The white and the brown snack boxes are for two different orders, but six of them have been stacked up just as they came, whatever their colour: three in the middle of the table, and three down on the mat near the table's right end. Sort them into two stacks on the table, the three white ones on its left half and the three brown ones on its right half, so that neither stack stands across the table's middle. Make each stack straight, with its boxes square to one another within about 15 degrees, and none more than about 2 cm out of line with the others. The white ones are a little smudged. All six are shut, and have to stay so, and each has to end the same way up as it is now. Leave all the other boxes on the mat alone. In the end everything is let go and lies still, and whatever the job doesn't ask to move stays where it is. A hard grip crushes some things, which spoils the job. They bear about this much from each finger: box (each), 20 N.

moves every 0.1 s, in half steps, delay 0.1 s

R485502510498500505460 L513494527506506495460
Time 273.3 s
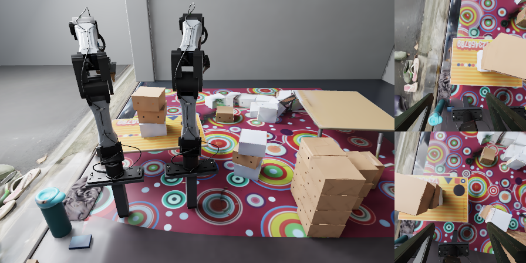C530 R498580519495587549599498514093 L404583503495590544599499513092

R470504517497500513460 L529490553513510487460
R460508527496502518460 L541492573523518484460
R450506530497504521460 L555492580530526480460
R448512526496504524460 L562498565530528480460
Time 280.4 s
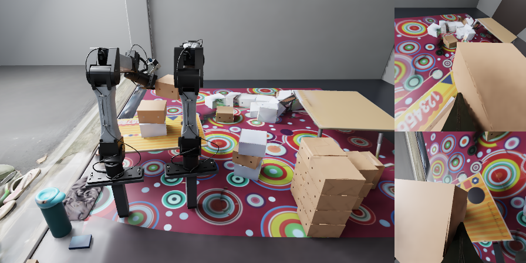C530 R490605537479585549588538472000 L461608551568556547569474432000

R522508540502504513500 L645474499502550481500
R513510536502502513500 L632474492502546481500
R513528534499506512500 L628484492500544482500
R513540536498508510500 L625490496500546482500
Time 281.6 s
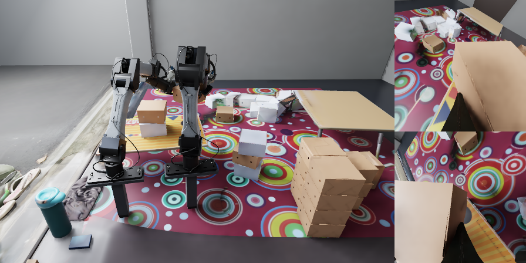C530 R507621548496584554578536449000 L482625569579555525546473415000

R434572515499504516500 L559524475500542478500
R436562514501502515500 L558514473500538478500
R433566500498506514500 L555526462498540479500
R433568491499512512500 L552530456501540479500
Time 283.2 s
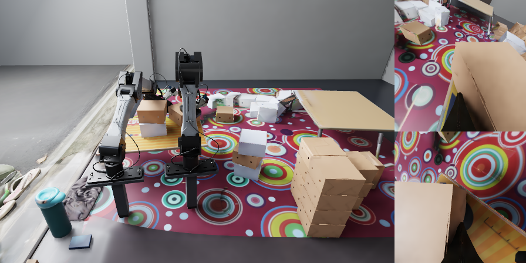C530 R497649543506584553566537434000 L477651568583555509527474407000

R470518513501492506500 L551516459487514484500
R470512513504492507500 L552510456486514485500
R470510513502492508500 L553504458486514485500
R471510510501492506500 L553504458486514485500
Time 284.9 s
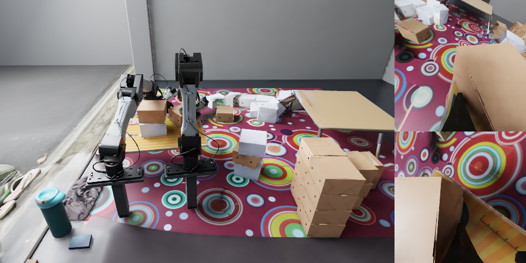C530 R497651540508585552565535433000 L477652570583555507525473407000

R523422497504500494500 L496436520505502502500
R518414509506500495500 L495432521507502501500
R515424517508496494500 L487428515506496504500
R511436517508494494500 L482426509505490506500
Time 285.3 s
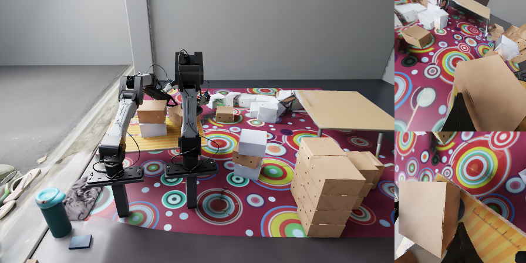C530 R499642537508586551565534432000 L477641572583555506524474406000

R512458514504494494500 L486444503503490505500
R507456519504488491500 L475428499500482509500
R504446522507480487500 L465412497499476512500
R495430530513468485500 L447396493496466515500
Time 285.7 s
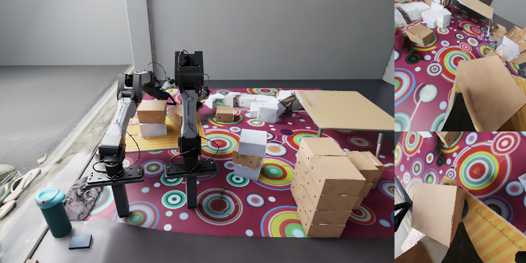C530 R499636538507585553568534435000 L474639572581558509529473408000

R484418530514460484500 L433388491495458516500
R474416524515454481500 L424392478490452516500
R467420519515452481500 L419402467487450518500
R463436507516452483500 L422418456484452517500
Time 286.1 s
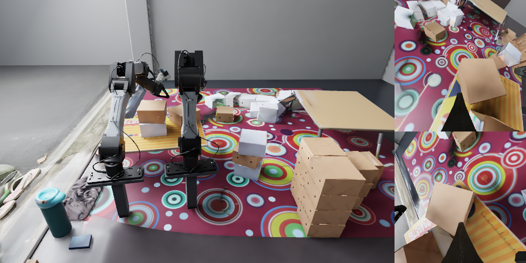C530 R496626541502581559580534450000 L463627569574564521548472417000

R460448500514454484500 L426428454485454514500
R466462495511462486500 L441442462488462513500
R466474490509464487500 L444450459490462512500
R465482484508464489500 L441454449487462511500
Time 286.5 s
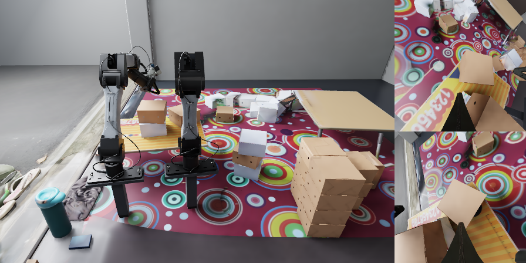C530 R490619541494576564590532470000 L453619561565571528565468431000

R466490481508464489500 L444454450487464511500
R462496479508464489500 L440454447489462510500
R458498479509462491500 L440464438487462509500
R459498480509464491500 L445472440486464507500
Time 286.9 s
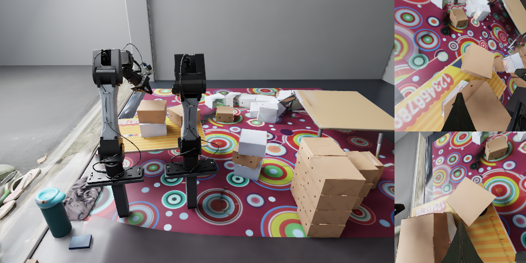C530 R484616539485573567594531488000 L444616553556576533577466446000

R458500479513464494500 L445478438486464507500
R458506479513464494500 L448486436485466505500
R459510476511466495500 L452490439487468504500
R471510483506476495500 L466486459491476504500
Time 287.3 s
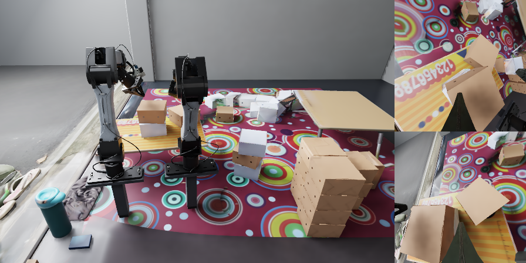C530 R478614536474568569595530506000 L436616543549580534585464462000

R477512485504478496500 L476486465493478504500
R480514487504482496500 L480488465493480504500
R481514485505482497500 L479490463495482503500
R482512487504484498500 L479486470497482504500
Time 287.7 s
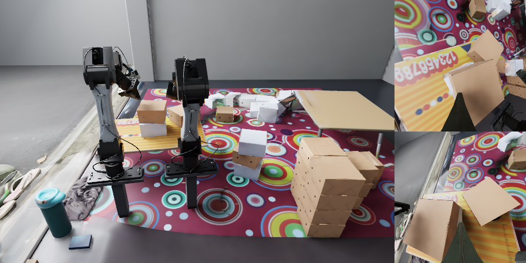C530 R474615534468565569594529516000 L432618538546582534588462472000

R486512489503486496500 L481484476497486504500
R487512491503486496500 L484484481500486504500
R488512490503488496500 L486484480500488504500
R490510489503488496500 L487484479500488504500
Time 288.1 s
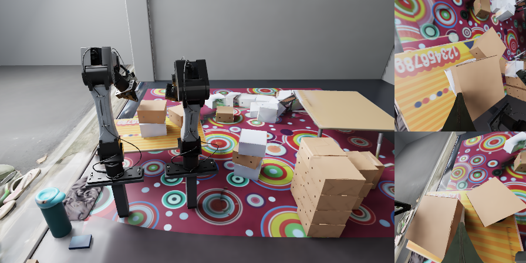C530 R472616533463563568593529522000 L430619534545583534589461478000

R488510490503488496500 L485484483500488504500
R492510493503490496500 L488482486500490504500
R495510494501492497500 L491482491502492504500
R497510495500494496500 L494482492502494504500
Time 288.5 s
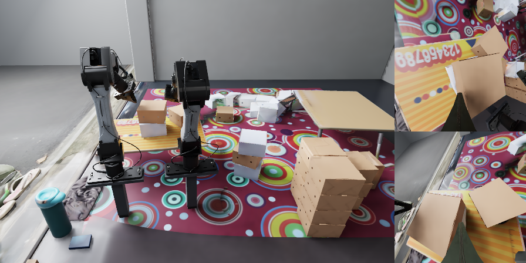C530 R470616532461562568592529527000 L429619532543584534590461482000

R498508496 L494482492503494505500
R500508496 L495480494503494505500
R500508496 L495480494504494504500
R501508497 L496482496504496503500
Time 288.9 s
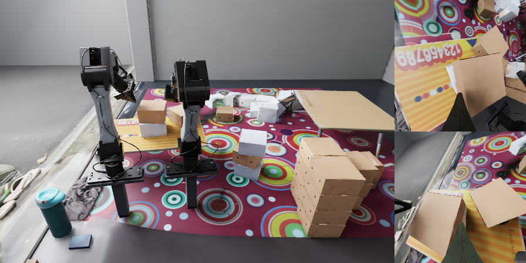C530 R470616532460562567592529528000 L428619532542584534591462483000

R499506498 L498490496
L497500499
hold
hold
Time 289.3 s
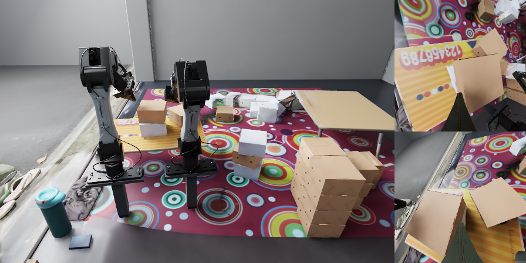C530 R470617532460563567592527529000 L428617531541584536591463483000

hold
R496532502496502502500 L501530497
R494560501 L500560496497500499500
R495560498491504500500 L502556495
R496568496489506501500 L510560497
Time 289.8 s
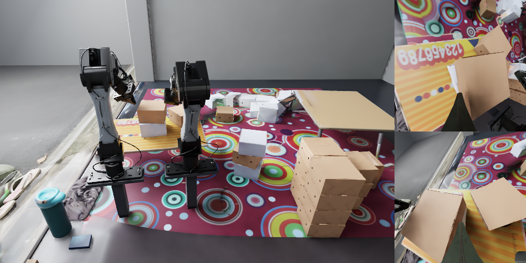C530 R469621532459562567591527531000 L428622531541584536591463484000

R496564504494508501500 L517570503497502499500
R498560501492510502500 L519566497493502499500
R495558498491508500500 L525560496492502497500
R487546502494508501500 L531556500495504498500
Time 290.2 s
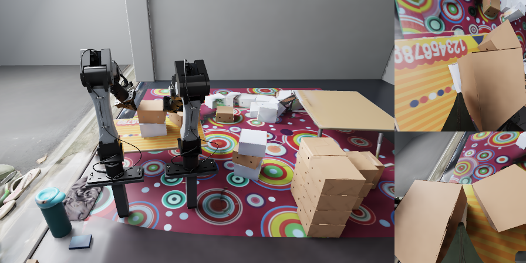C530 R467630531459562566591528531000 L428630530540584537592463484000

R482534500495504503500 L538546496494504496500
R481526498493502504500 L540534496493506495500
R476510496495498507500 L545520496496508491500
R465504493496492509500 L553514494496512487500
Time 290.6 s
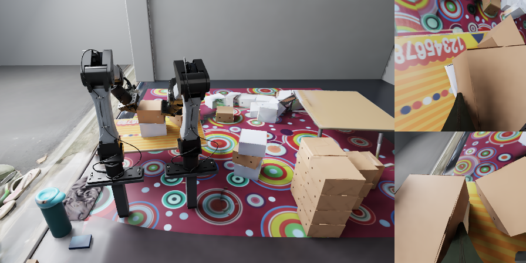C530 R464634531459562566591528530000 L431633530541584537591463484000

R453480490498486514500 L563494496500516482500
R441458489502480517500 L573474499503520479500
R444428490503478519500 L573442499504520478500
R444398490503478519500 L572410500507520479500
